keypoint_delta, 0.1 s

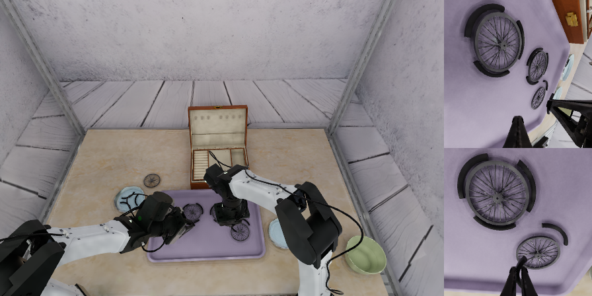R 38 815 383, 2 100 -4, 98 -2 20, 7. L -92 806 374, 62 69 37, 59 -72 36, 0. Camera 869, 1 75 66, 100 -1 0

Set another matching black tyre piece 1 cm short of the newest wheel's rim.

R489501491501499510491500504 L500500500
